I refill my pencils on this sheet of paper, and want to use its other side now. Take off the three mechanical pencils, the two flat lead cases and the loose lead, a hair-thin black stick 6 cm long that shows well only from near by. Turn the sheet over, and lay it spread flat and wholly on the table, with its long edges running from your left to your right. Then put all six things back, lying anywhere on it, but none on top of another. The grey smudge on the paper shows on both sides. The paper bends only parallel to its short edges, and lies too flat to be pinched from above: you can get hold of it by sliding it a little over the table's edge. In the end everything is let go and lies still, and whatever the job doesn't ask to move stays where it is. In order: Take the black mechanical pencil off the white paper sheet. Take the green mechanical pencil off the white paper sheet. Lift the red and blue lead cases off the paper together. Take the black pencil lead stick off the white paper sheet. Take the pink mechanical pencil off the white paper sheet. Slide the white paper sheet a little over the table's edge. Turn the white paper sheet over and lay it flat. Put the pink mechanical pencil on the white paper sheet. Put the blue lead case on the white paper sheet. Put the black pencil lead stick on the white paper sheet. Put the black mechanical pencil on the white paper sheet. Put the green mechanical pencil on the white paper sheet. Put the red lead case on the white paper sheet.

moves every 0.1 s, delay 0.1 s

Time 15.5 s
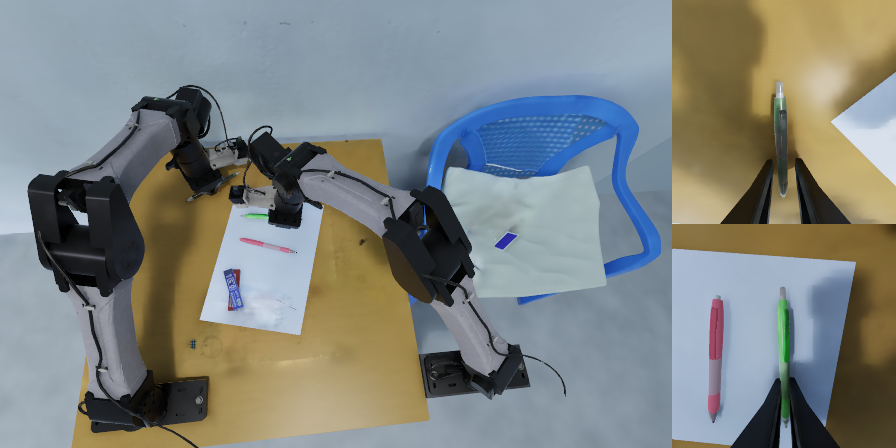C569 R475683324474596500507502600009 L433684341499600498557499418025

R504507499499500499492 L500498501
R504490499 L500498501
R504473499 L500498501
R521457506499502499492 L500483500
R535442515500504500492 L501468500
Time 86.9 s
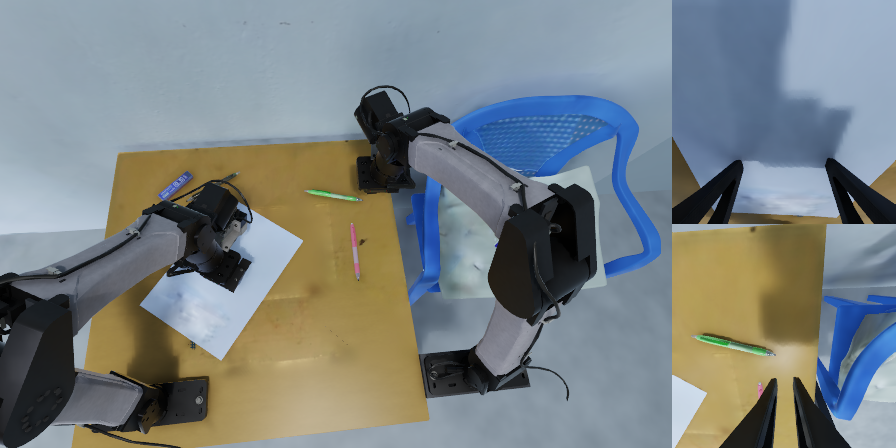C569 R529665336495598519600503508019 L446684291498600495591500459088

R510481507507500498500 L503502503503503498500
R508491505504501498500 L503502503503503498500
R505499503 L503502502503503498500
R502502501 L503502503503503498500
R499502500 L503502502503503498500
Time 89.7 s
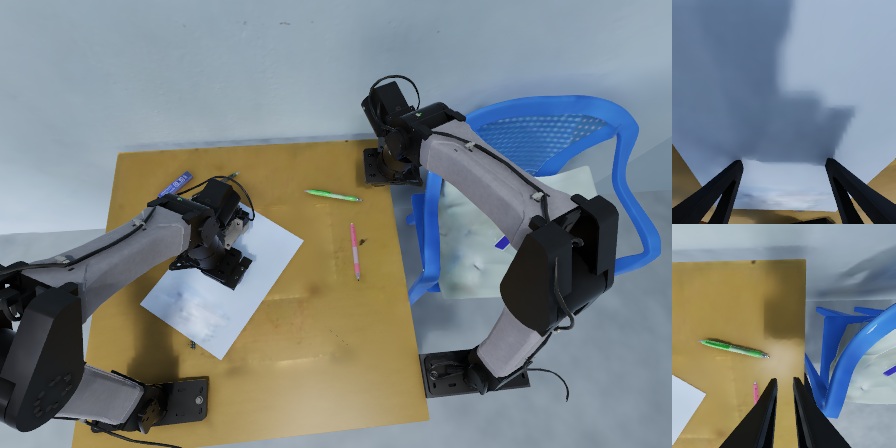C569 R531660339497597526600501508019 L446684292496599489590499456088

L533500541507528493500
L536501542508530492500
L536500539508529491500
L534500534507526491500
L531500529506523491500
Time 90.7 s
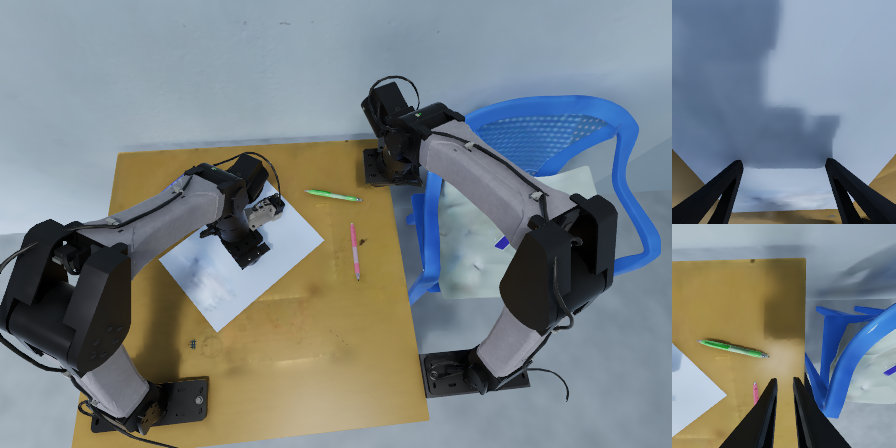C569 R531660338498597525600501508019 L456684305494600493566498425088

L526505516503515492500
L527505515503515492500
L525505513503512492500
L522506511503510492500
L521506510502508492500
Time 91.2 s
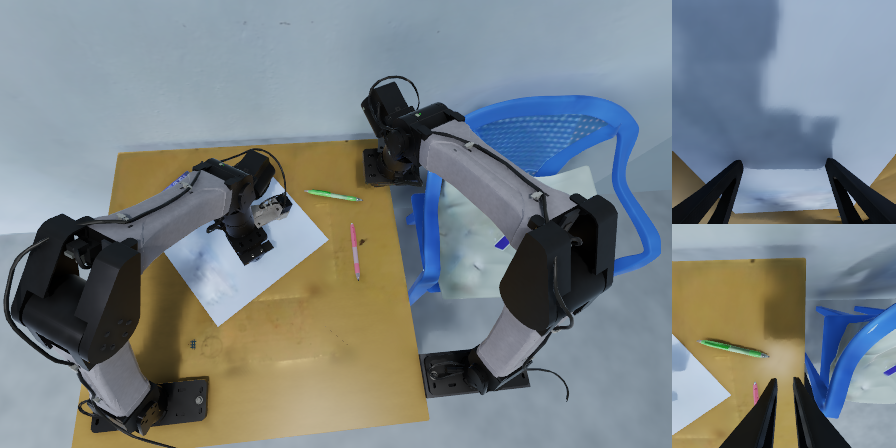C569 R531660338498597525600501508019 L457684307494600493560499420088

L521506510502508492500
L500500500500500500500
hold
L501499500
L502499501
L502498501
L502497500
L502496500
L502496500
L502496500
L502496500
L502496500
L502496500
L502496500
L502496500
L502496500
L502496500
L493498494504501496500
L485500487507501494500
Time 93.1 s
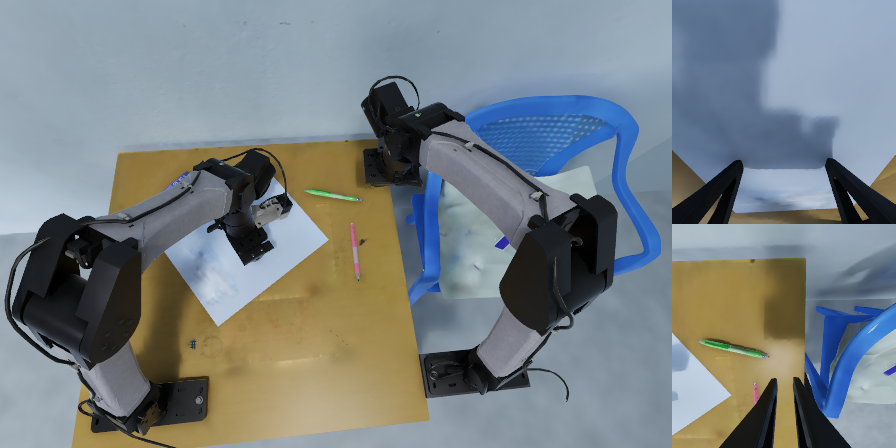C569 R531660338498597525600501508019 L458684307494600494560499420088

L476502479506509494500
L468503474502518497500
L463503475500526500500
L458505474499531502500
L453506473498533504500
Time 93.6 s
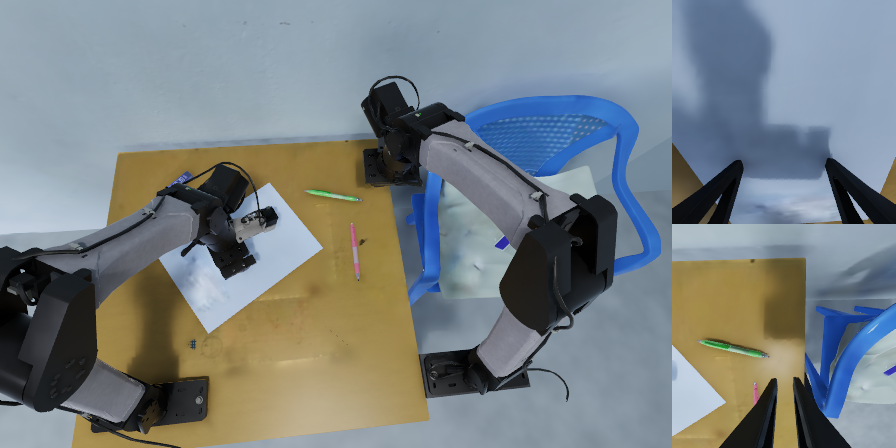C569 R531660338497597525600501508019 L450684301505600502548500412088

L451507472498534506500
L448508472497535507500
L446507472497536508500
L446508474497535509500
L449508476497532511500
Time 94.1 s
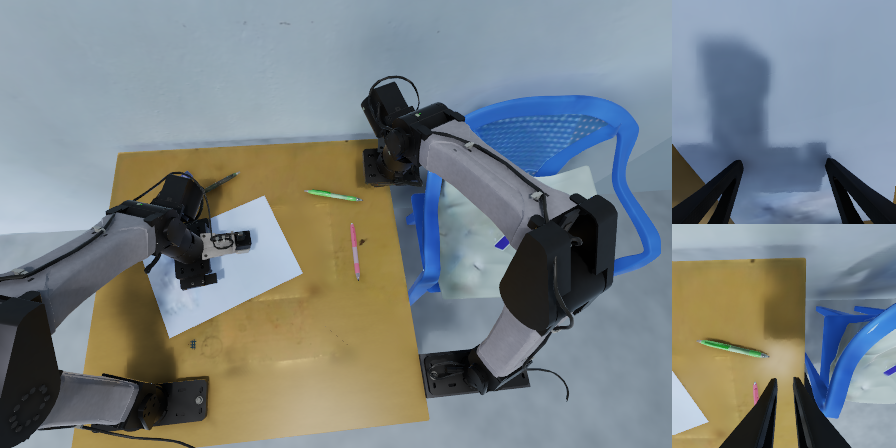C569 R531660338497597525600501508019 L436684296510599503517501401088

L454506478497529511500
L461506480496523512500
L463505481496520513500
L465504482496518513500
L465505482496516512500
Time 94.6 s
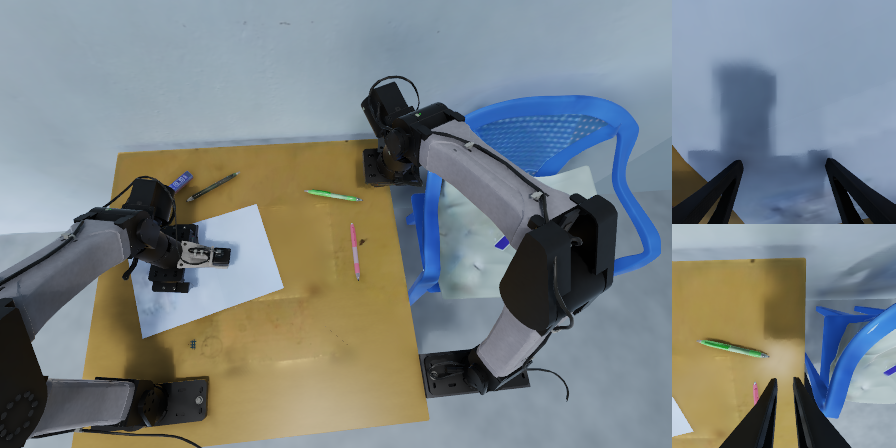C569 R531660338497597525600501508019 L429684294510599503495504400088

L466504483496514511500
L469505483496513510500
L471505484496512510500
L472504484497512510500
L474502485497511509500
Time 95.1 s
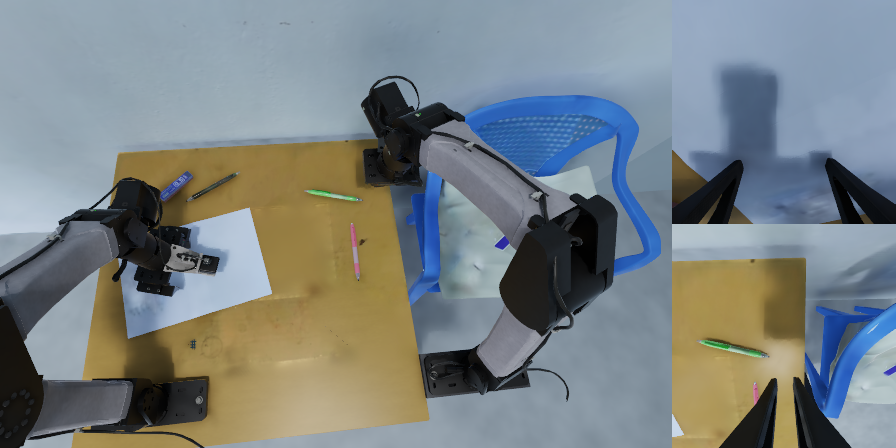C569 R531660338497597525600501508019 L423684293508600502484504401088

L477502486497509509500
L480502487497507508500
L484504488497506508500
L484503488497505508500
L500500500500500500500
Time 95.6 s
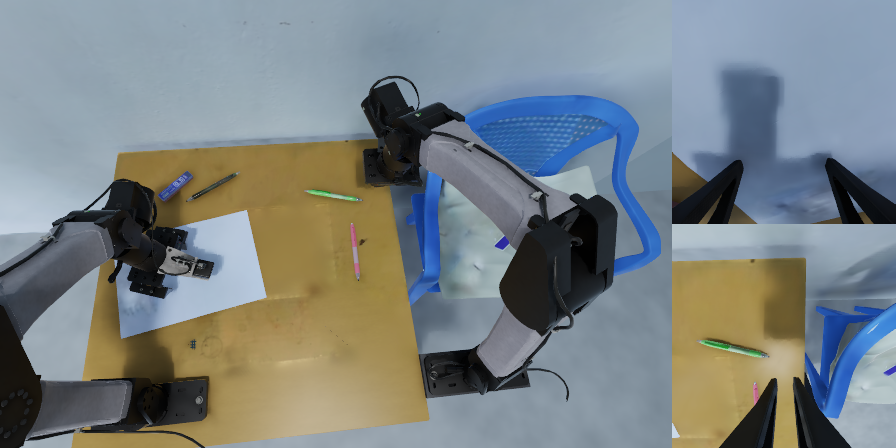C569 R531660338497597525600501508019 L422684293507600502481503402088

hold
L499499500
L498498500
L498497500
L498496500
L498495500
L498494500
L498494500
L498494500
L498494500
L498494500
L498494500
L498495500
L499494500
L498494500
L498494500
L498494500
L498494500
L499494500
L498494500
L498494500
L498478499
L498462499500499501500
L497461499499479501490
L497464499499459502490
L496473495498443502485
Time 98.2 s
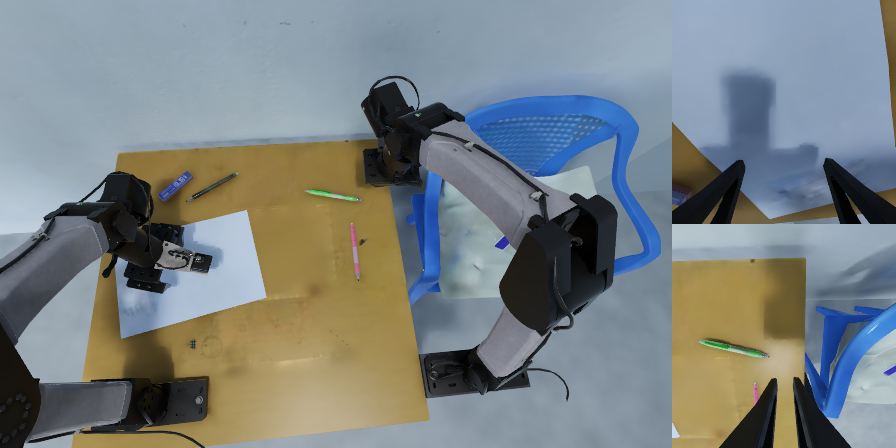C569 R531660338497597525600501508019 L422678294507600502494502400079

L496478494497435502490
L495479496498431502485
L495480498500430502490
L496481500500429503485
L496482500500428503490
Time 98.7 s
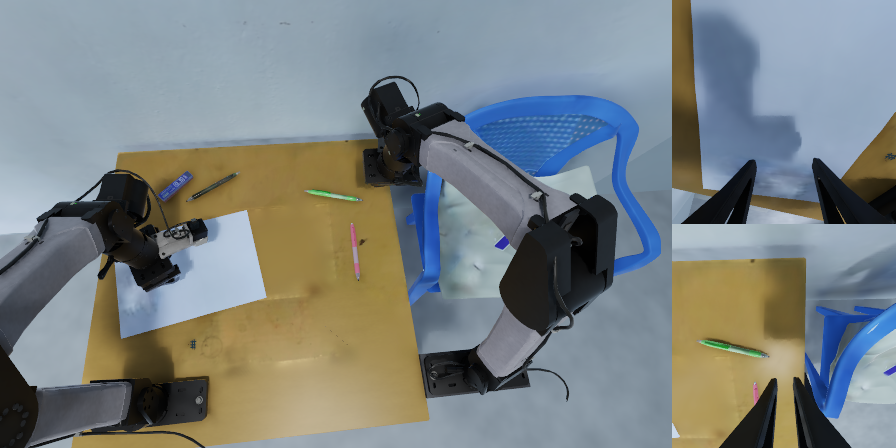C569 R531660338497597525600501508019 L421677291504600499568497427055

L496484500500428503485
L497485501500428503490
L497490501501432503486
L497495501500436504491
L497504501501455503495
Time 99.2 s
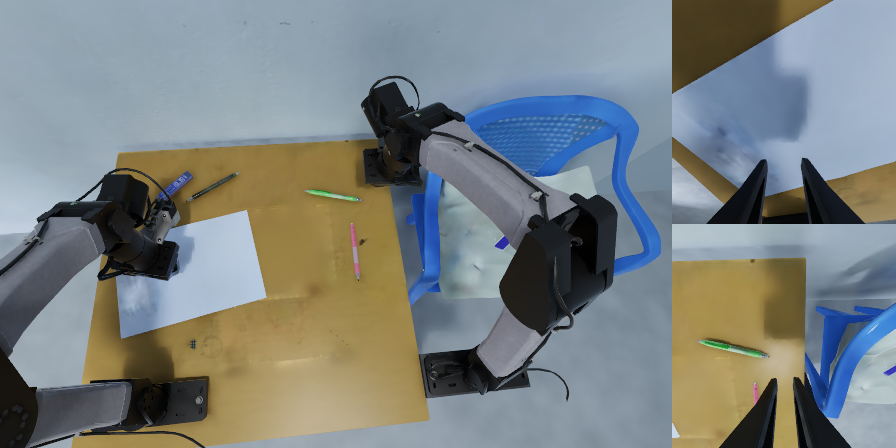C569 R531660338497597525600501508019 L420677291502600498600498503033

L497512501501472503500
L497517501501486502500
L497517504502493502500
L497509507504497502500
L497502508505499502500
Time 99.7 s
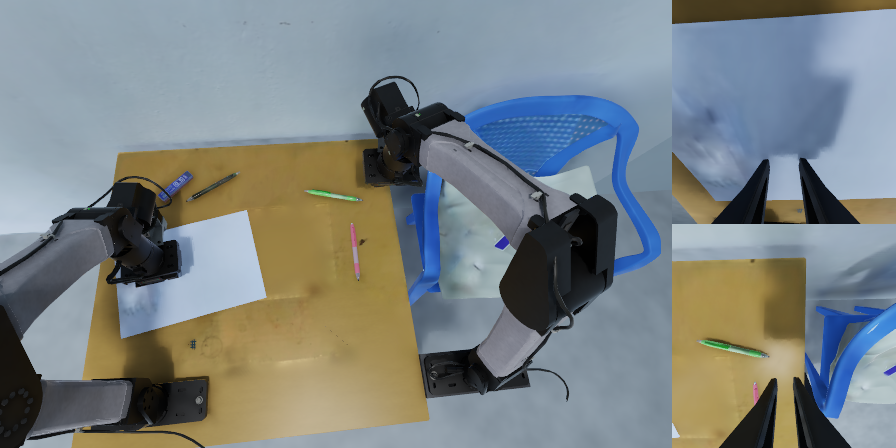C569 R531660338497597525600501508019 L420684289502600494597500526033

L497497508505499502500
L497497507504500502500
L497497507504500502500
L497497507504500502500
L497497506504500502500
L497497506504500502500
L491498502504500502500
L486499497504500502500
L473499494504506502500
L462499492503511502500
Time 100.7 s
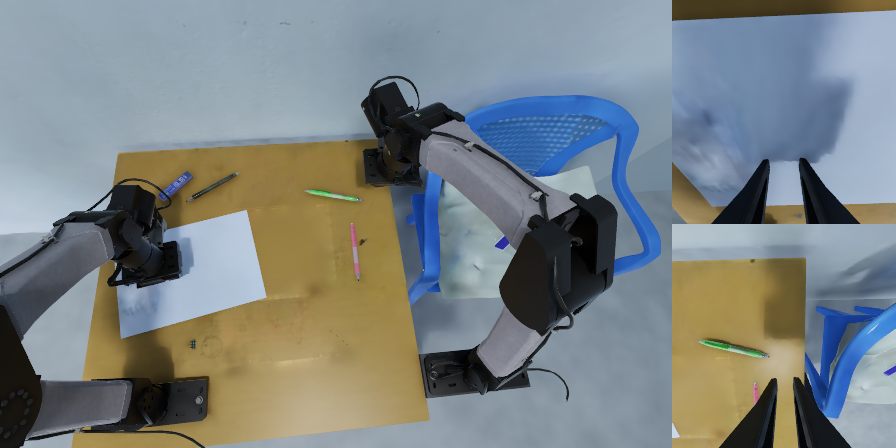C569 R531660338497597525600501508019 L419684289503600497596498526032

L458499491501515503500
L471499491500514503500
L477498492500515503500
L479498493499514503500
L477499493499512503500
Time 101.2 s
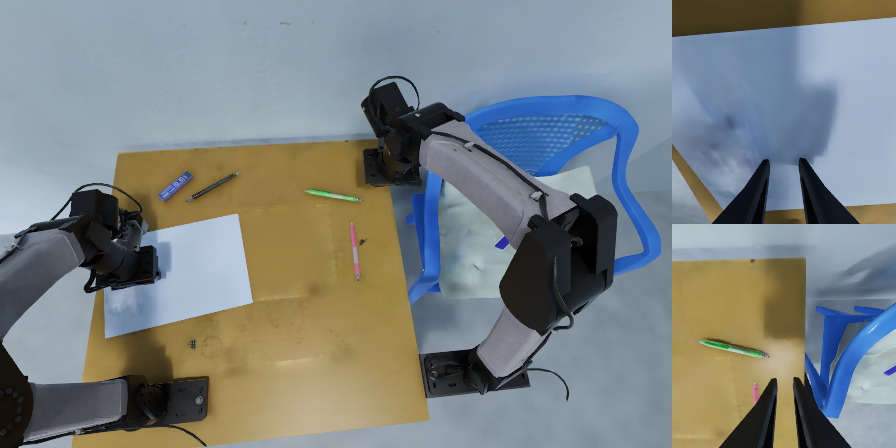C569 R531660338497597525600501508019 L408684288503600499599497516032

L478499493499511503500
L482500494499510503500
L484501495499509502500
L486502496499509502500
L487503496499508502500
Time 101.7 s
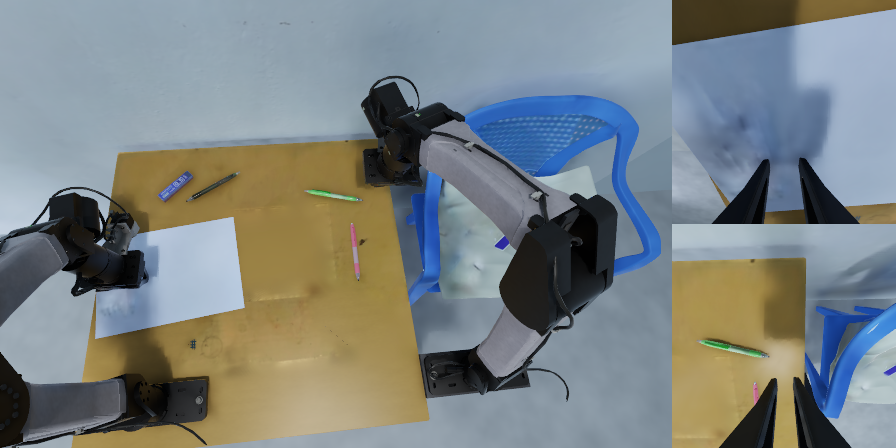C569 R531660338497597525600501508019 L402684286501600500600499508032

L487504496498508502500
L488505496498506501500
L490505496498505501500
L491504496498504502500
L491504496497503503500
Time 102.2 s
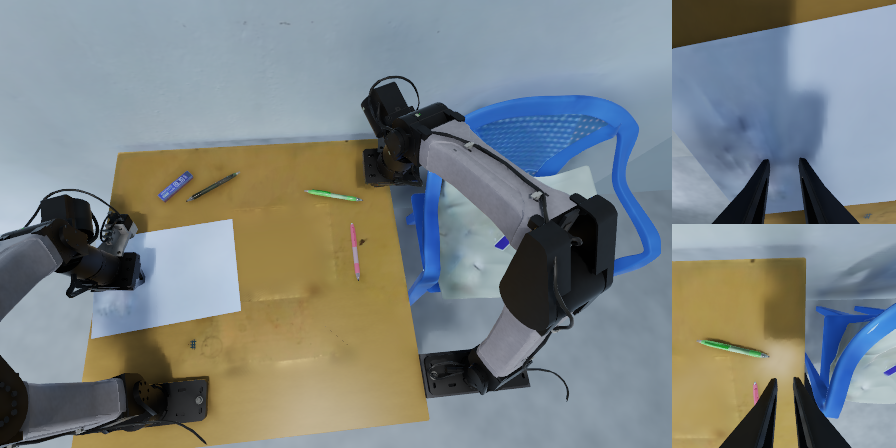C569 R531660338497597525600501508019 L401685286503600501600497504032

L491503496497503503500
L500500500500500500500
hold
L500499500
L500498500
L500497499
L499496499
L499495500
L499494500
L500494500
L500493500
L500492500
L500492500
L499492500
L499492499
L499492499
L500492500
L500492500
L500492500
L500492500
L500492499
L494494499499500501500
L489496498498500502500
L484497498498504502500
L481498498498507502500
L480498498498510502500
L485498498498509502500
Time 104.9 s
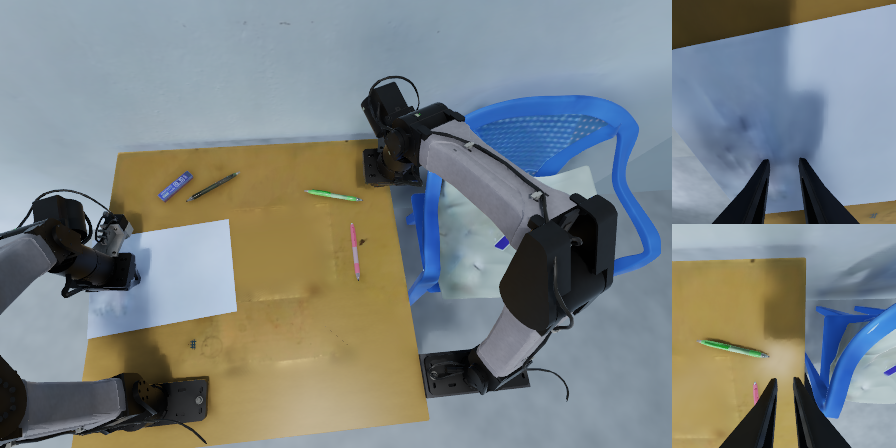C569 R531660338497597525600501508019 L398684286502600501600498502032

L486498498498510502500
L486498498498510502500
L485499498498510502500
L484500499498510502500
L485501499498509502500
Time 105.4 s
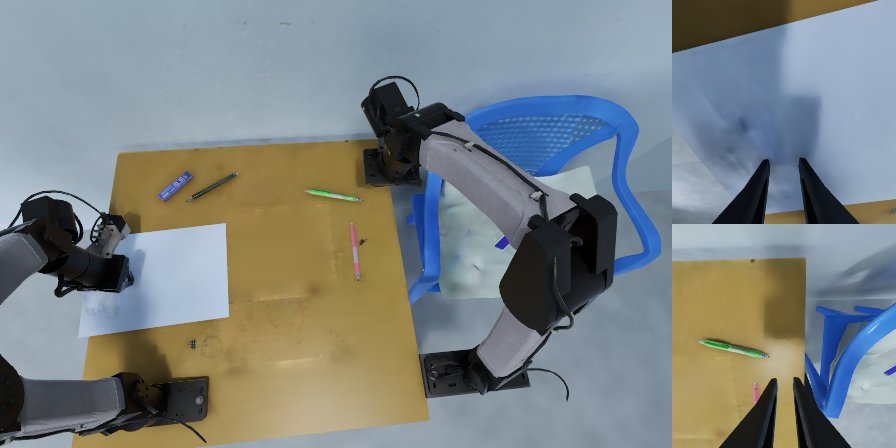C569 R531660338497597525600501508019 L395685286502600500600498494032

L488500499499507502500
L490501499499506502500
L491501499499504502500
L492502498498503502500
L500500500500500500500
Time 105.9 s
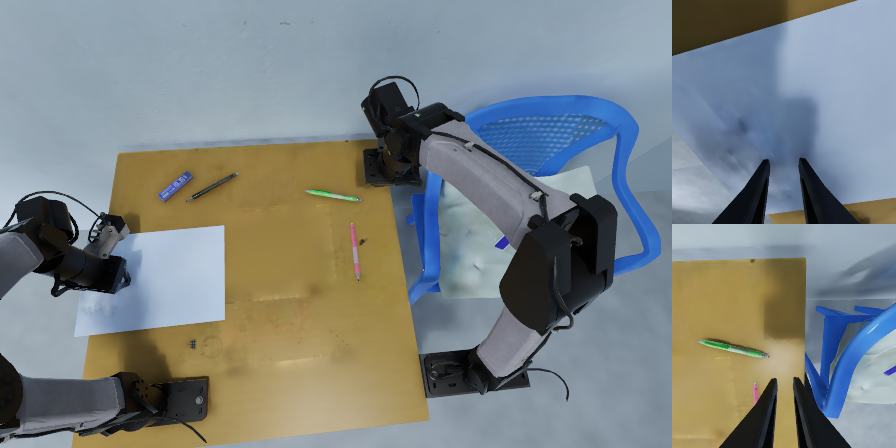C569 R531660338497597525600501508019 L394685286502600500599498490032

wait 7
L500497500
L500494500
L499485500
L499476501
L493475500506496494508
L486474499511493487508
L480475498518489479515
L480474501524489474511
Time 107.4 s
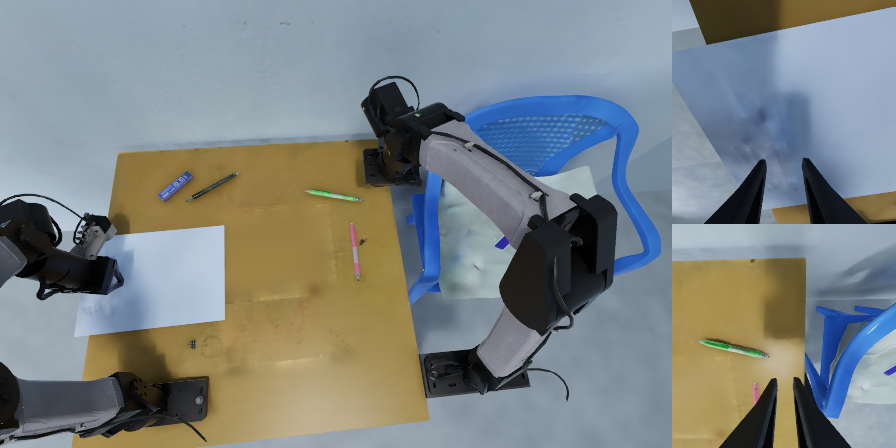C569 R531660338497597525600501508019 L388682284509599506600491501044

L484473505528490471517
L486474507530491469511
L489477509530492467517
L490476509532492467511
L497481510530492470513
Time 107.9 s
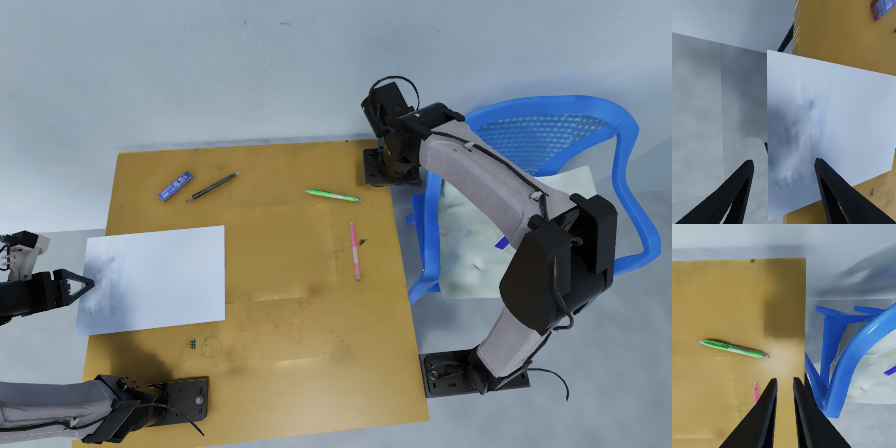C569 R531660338497597525600501508019 L376679282534585539589457515071

L502485511528493474507
L513495512521496481500
L518502513516499488500
L521504511512500494500
L520507509510500496500
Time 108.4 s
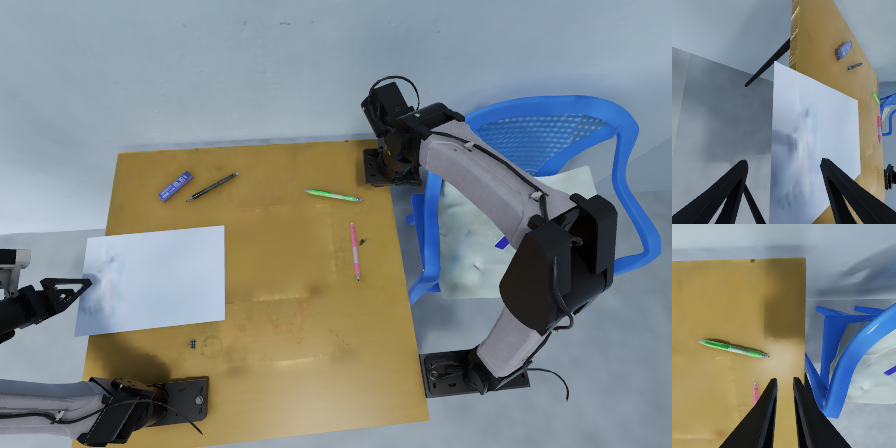C569 R531660338497597525600501508019 L379684282547568557577437513077

L514505510508500498500
L510501511507500498500
L507498510507500498500
L507496508506499497500
L506495507506499496500
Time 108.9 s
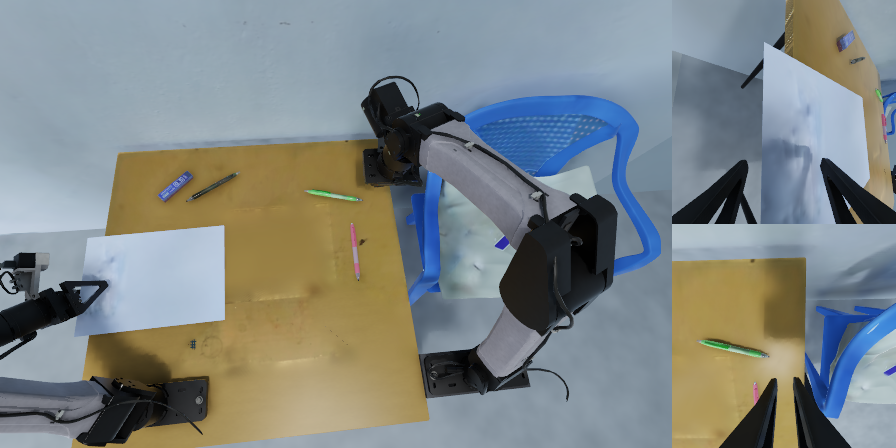C569 R531660338497597525600501508019 L381687283546568558578438510077

L506493507505499496500
L505492507505500496500
L506491507505500496500
L506491506505500495500
L506491506505500495500
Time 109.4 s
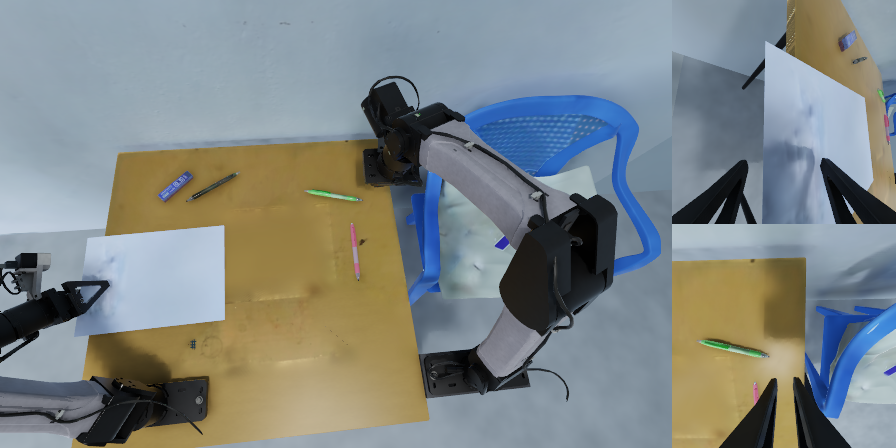C569 R531660338497597525600501508019 L382687284546567559578438510077

L505492505504500496500
L505494503503500496500
L504495501501500497500
L503497500
L502498499
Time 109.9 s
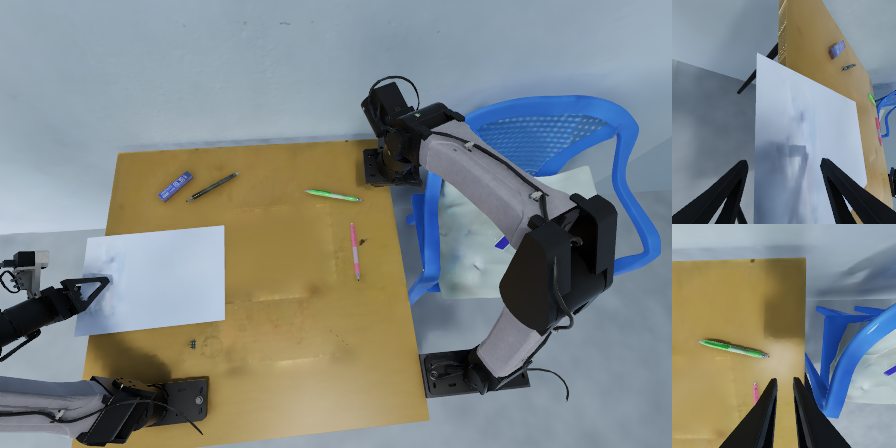C569 R531660338497597525600501508019 L383686285547563561576436508077

hold
hold
hold
L498500500
L498500500
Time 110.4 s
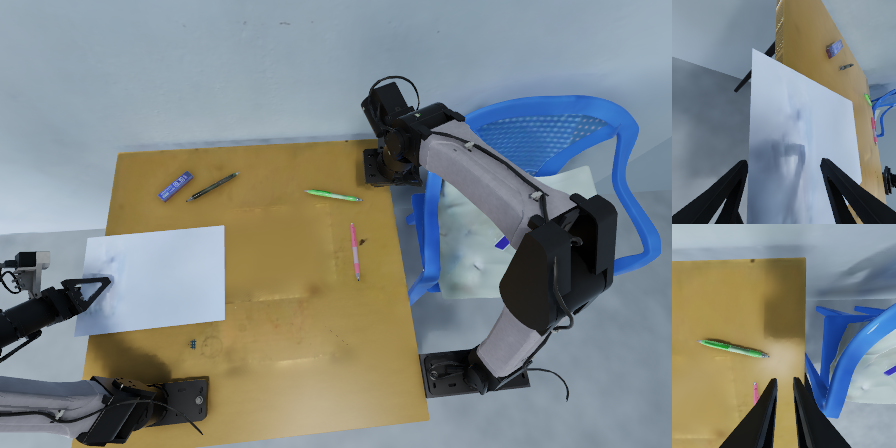C569 R531660338497597525600501508019 L383685285548563561575435508077

L498500501
L498500501
L498500500
L498500500
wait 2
L498499500500500501485
L498498500500500501485
L500493500500500501483
L501487500500500500491
L503480499500500500487
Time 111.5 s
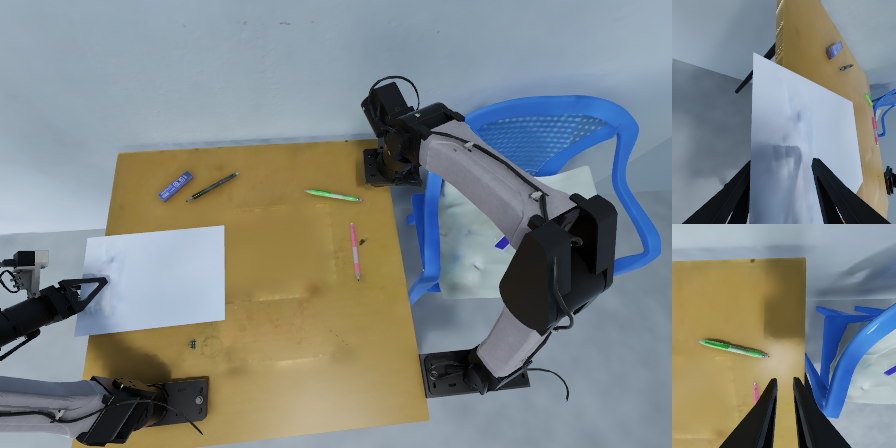C569 R531660338497597525600501508019 L383685285548563561575434508055

L503474500500500501492
L502473500501500502477
L501476500500500501481
L500482500500500500472
L500485499500500500481
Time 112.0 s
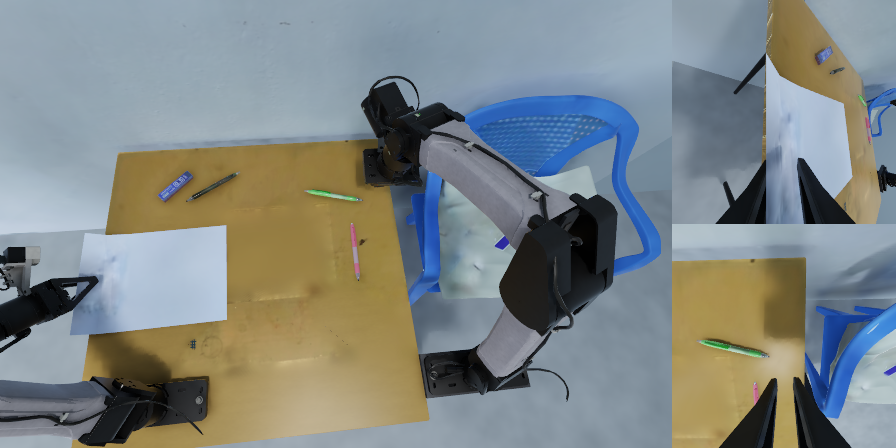C569 R531660338497597525600501508019 L383679285548563561575434508020

L500488499500500501481
L500490499500500502490
L500491500
L499492500
L499492500
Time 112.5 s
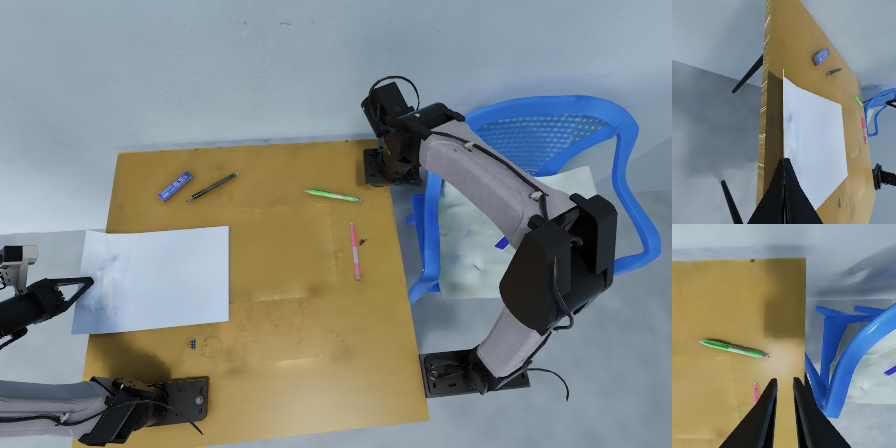C569 R531660338497597525600501508019 L383677285549563560575434508001

L499493500
L493479499500500505500
L486466498499500507500
L476446498499500512500
L472434496498501514500
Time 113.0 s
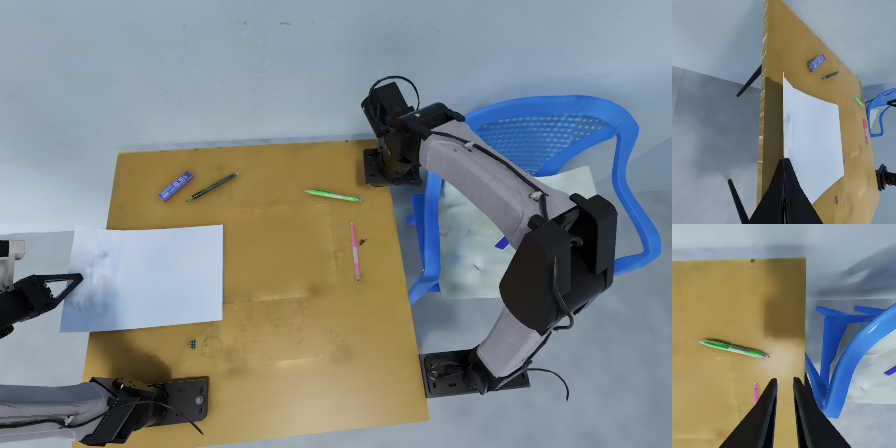C569 R531660338497597525600501508019 L379667287544566561580441506001

L472428492497501514500
L473428489495500513500
L475430489494500517500
L476431490493500522500
L479439491493499523500
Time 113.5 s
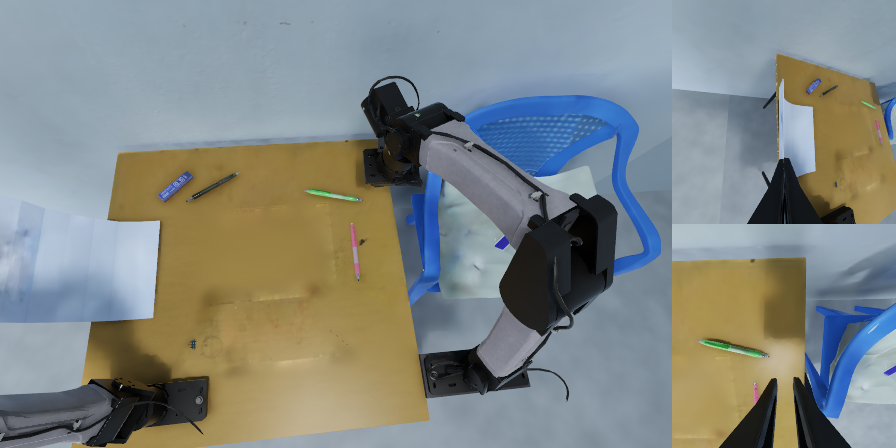C569 R531660338497597525600501508019 L364635287524575561594466506001

L480448492494499522500
L487473493494498513500
L492493495495499506500
L496505496496499502500
L496505498497499502500
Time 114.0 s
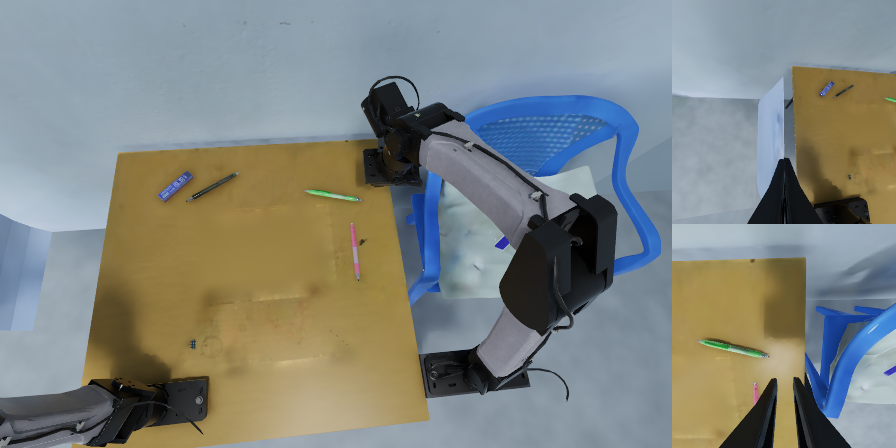C569 R531660338497597525600501508019 L360621285509581558598483508001

L495504499
L495503500
L495502500
L496502501
L496501501
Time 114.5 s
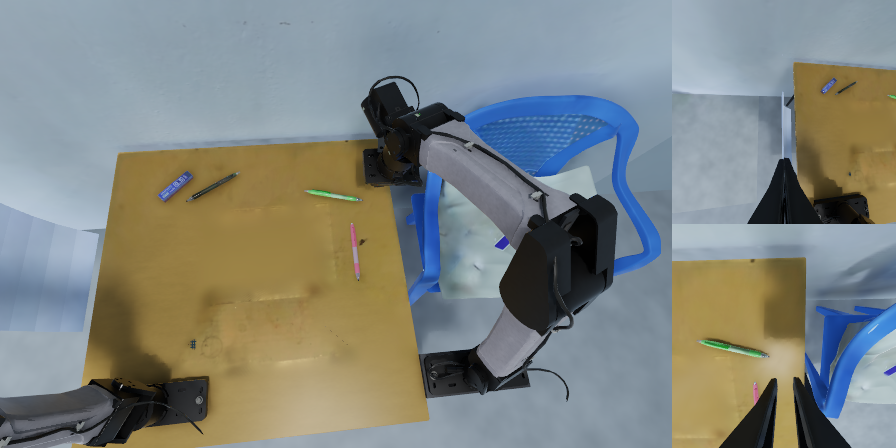C569 R531660338497597525600501508019 L360622285508582556598484508001

L496501502
L497501502
L497501502
L498501501
L499501501
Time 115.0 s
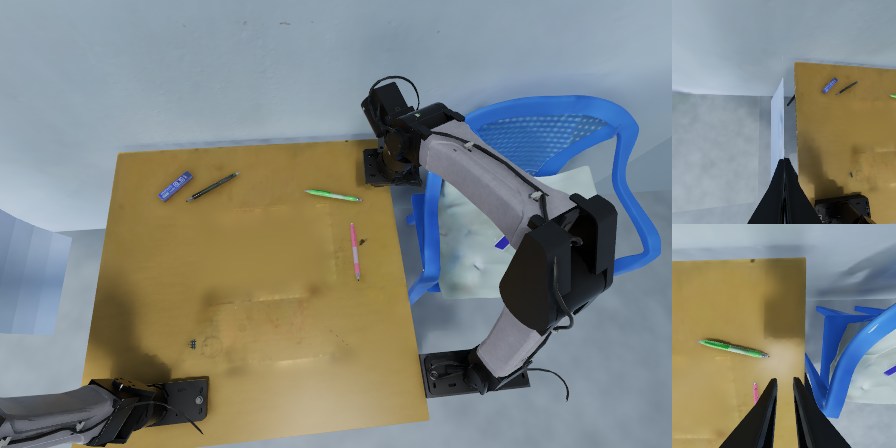C569 R531660338497597525600501508019 L359622285508582556599485508001

hold
hold
hold
hold
hold
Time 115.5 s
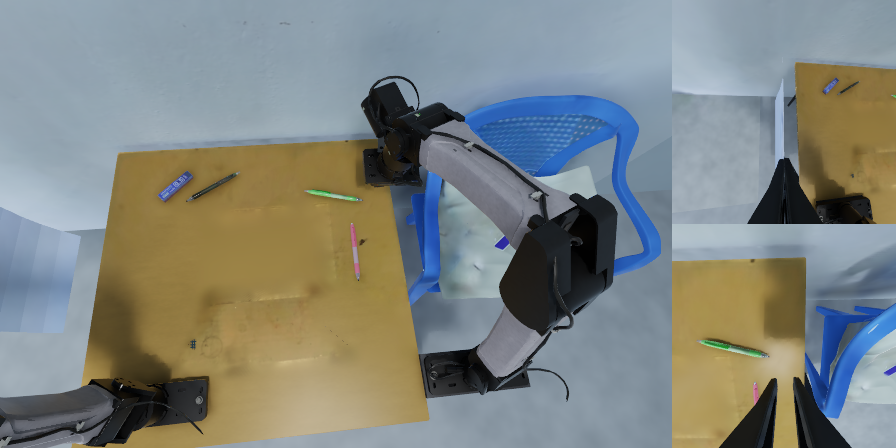C569 R531660338497597525600501508019 L359622285508582557599485508001

hold
hold
hold
hold
hold
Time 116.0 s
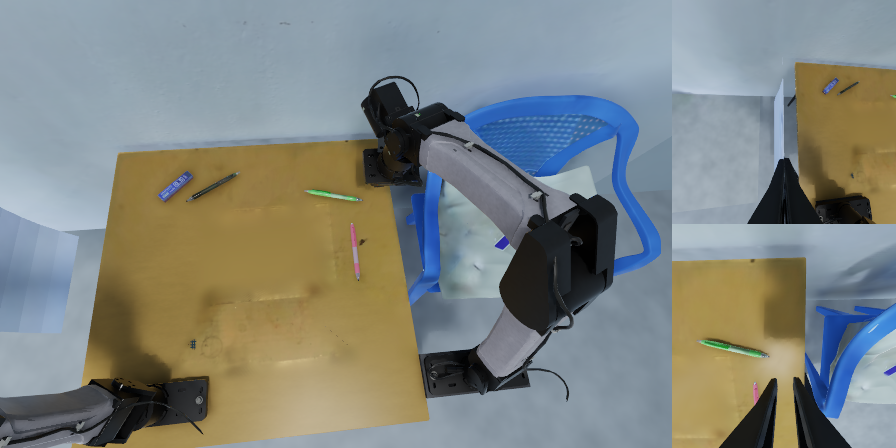C569 R531660338497597525600501508019 L359622285508582557599485508001

hold
hold
L515501501500500503500
L531501502500500507500
L553499503499500513500
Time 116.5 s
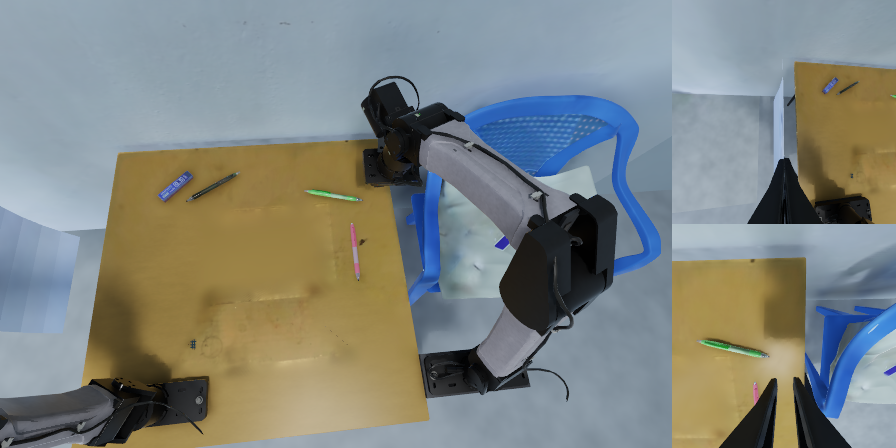C569 R531660338497597525600501508019 L364625285509583555599485507001

L562492505500499519500
L564494506501497522500
L560499506501494522500
L554507507500491521500
L549510508500488521500
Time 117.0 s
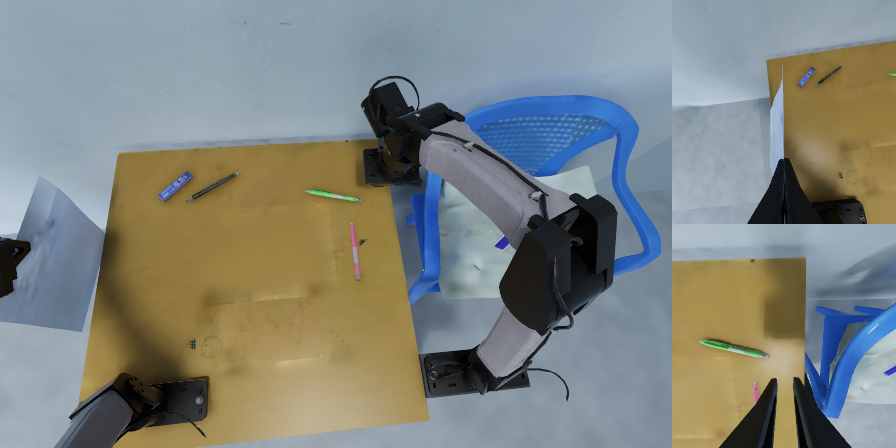C569 R531660338497597525600501508019 L400625287496584555600508495001

L545513509501485522500
L542514510503483523500
L539515511506480523500
L538516512509479523500
L539522513509479522500
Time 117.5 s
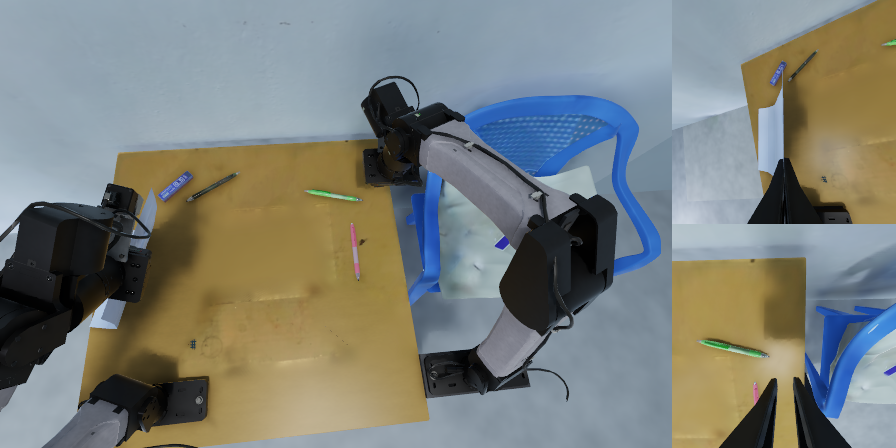C569 R531660338497597525600501508019 L431634288480582554594531488001

L540528511508480521500
L539531509508483519500
L541529509510486516500
L545527512510489514500
L550527514510492513500
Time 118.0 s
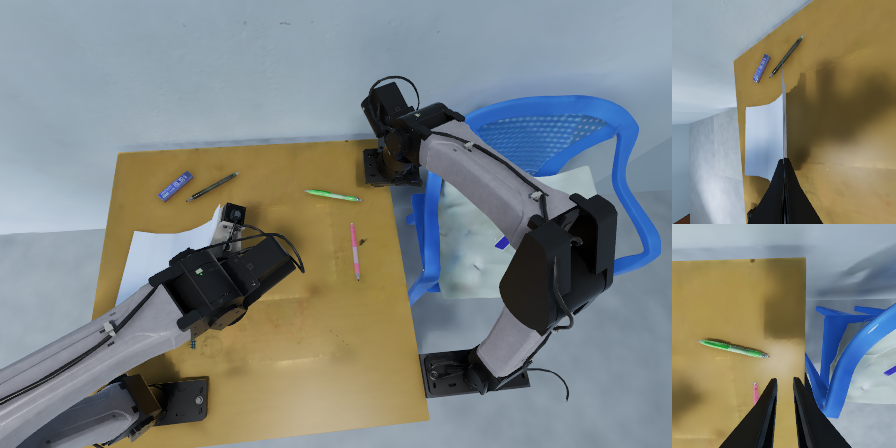C569 R531660338497597525600501508019 L454653290457576549586551497001

L551527513509494513500
L549527511508495514500
L543523510507496512500
L538520509506497511500
L534517508505498511500
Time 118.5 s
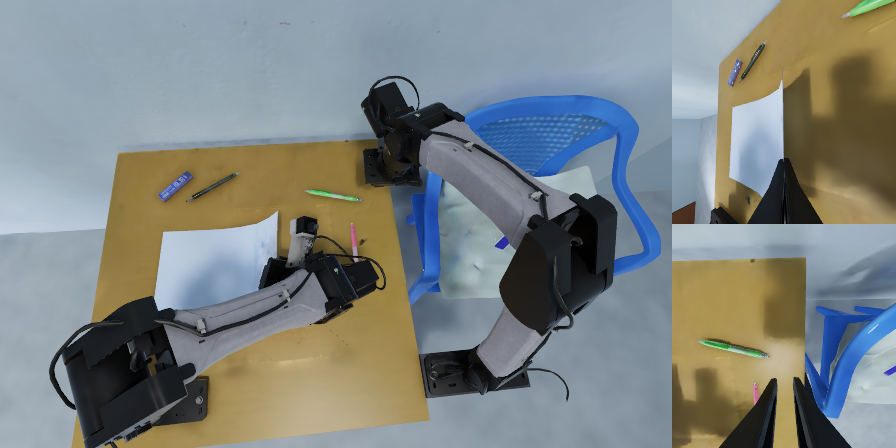C569 R531660338497597525600501508019 L479669293450570550582557503001

L535517508504499512500
L531517507503499513500
L525517505502500514500
L508507503501500514500
L495500502501500513500
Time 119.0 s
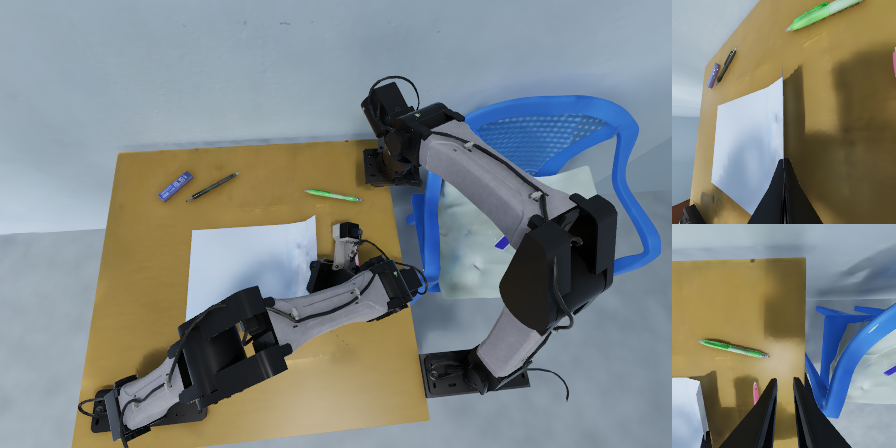C569 R531660338497597525600501508019 L497679295448569551582558505001

L487494502501500513500
L487494503501501512500
L488495503501501511500
L488496503501501511500
L489496503501501510500
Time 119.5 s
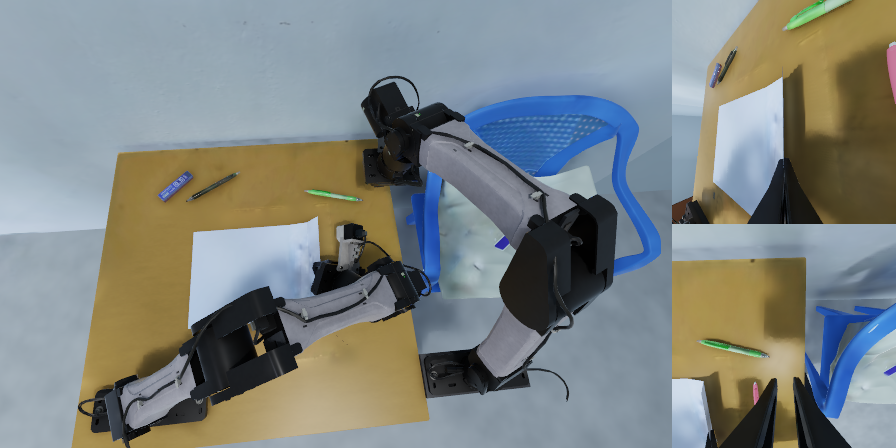C569 R531660338497597525600501508019 L495678295444566551579562506001

L491496503500501508500
L494496501500501506500
L496497500500501503500
L498499500
hold
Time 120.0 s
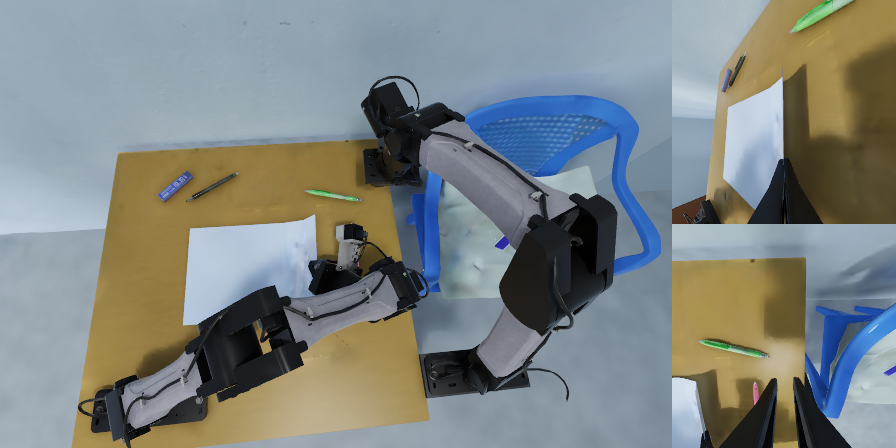C569 R531660338497597525600501508019 L494677295441562552575566506001

hold
hold
hold
L499501499499500500518
L499501499499500500518
L499501499499500500513
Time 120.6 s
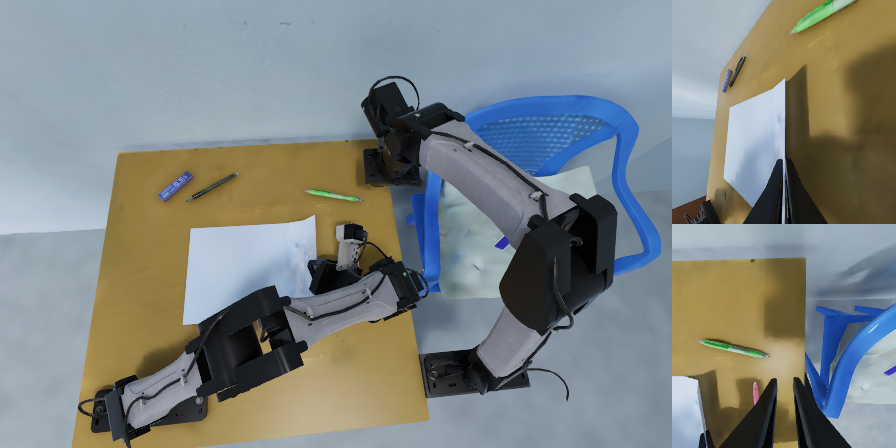C569 R531660338497597525600501508019 L494677295441562552575566506017

hold
hold
hold
L508490498498498494500
L515480497496496488500
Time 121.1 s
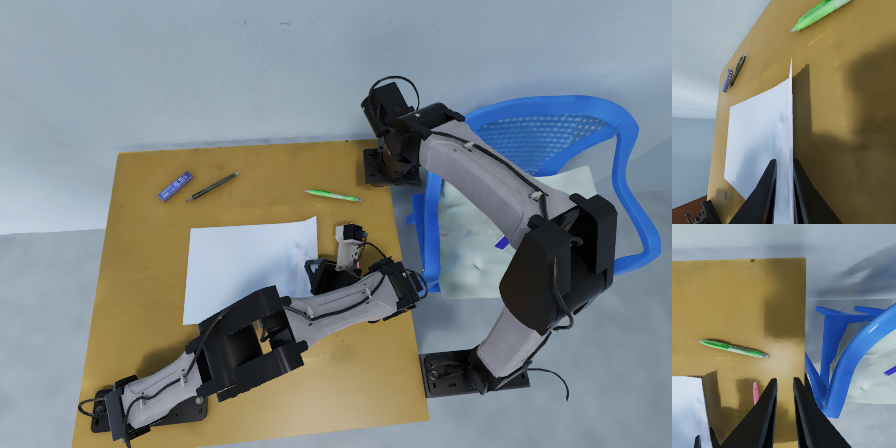C569 R531660338497597525600501508019 L493677295441562552574567505017

L521470496494495483500
L526461496493494479500
L509465501492497482500
L493472507492500486500
L466481519489505488500
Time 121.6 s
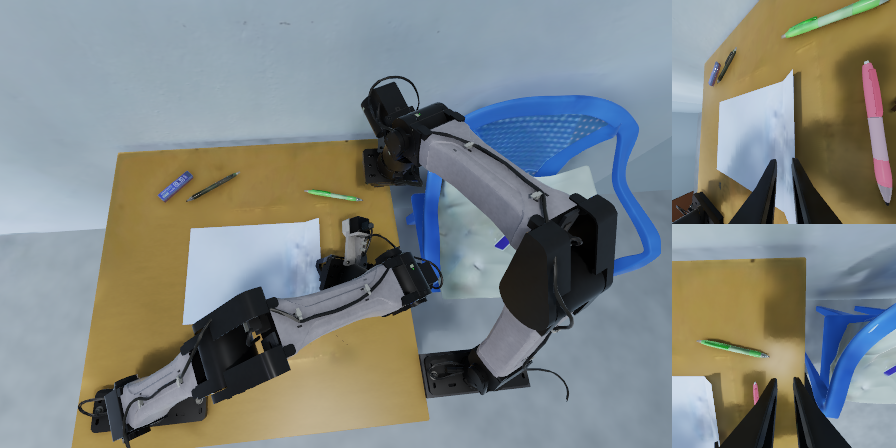C569 R531660338497597525600501508019 L497670294449573545583556503017

L454491531488509486500
R495503486499500500505 L450495540487513484507
R489507471498500500505 L456495547488516480507
R481511449497500500507 L462496549488519479507
R472507436498501502505 L463497549489521479500
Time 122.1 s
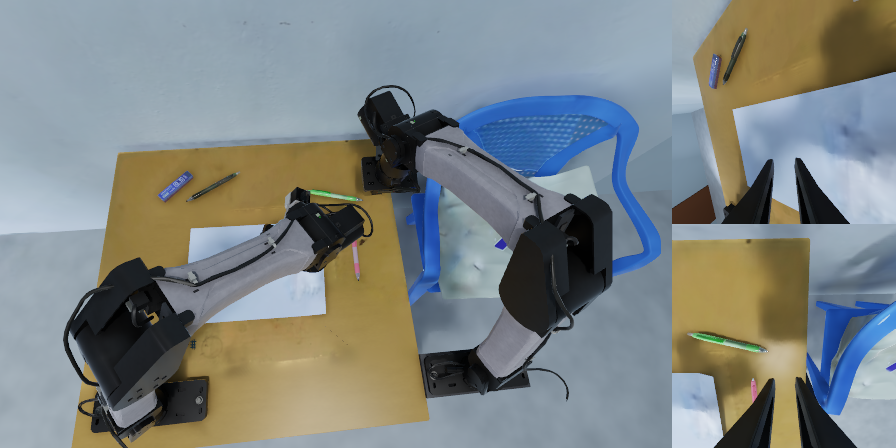C569 R528666327500598518599498510027 L465669307458587527587547485026

R469504434501503503509 L463496550489523480505
R470508437501505504506 L461495550490524480500
R479520457502506503500 L460493551491525481505
R487529474503507503500 L459491551492525481500
R494520493505507503500 L459489554493525481505
